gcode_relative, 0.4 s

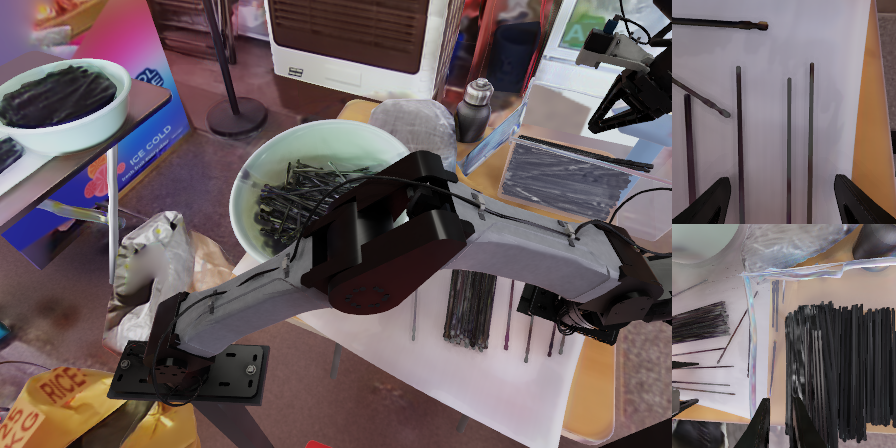R 350 -200 176, 3 52 -85, 88 -42 -23, 17. L 119 -137 15, 45 -22 -87, -39 -92 2, 76. Camera -185 172 574, 63 5 -78, 5 -100 -3

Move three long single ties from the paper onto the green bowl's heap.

T1 G91 G1 X-15.6 Y-9.5 Z15.5 A0.1 B-0.1 C-0.1 S50.3
T2 G91 G1 X-0.9 Y-0.4 Z0.1 A-0.1 B0.1 C0.0 S71.9
